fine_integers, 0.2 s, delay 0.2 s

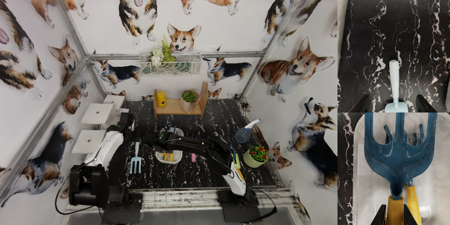R 275 73 90, 47 -11 -87, -19 -98 2, 21. L 317 273 133, 40 -1 -92, -1 -100 0, 56. Camera -114 66 872, 64 -2 -76, -3 -100 0
27506,7276,8972,29623,-2781,7618,2079,31690,27311,13315,30699,-95,6414,5587

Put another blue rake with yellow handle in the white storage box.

27818,6817,6950,29711,-3129,7850,0,31695,27307,13322,30702,-90,6412,5522
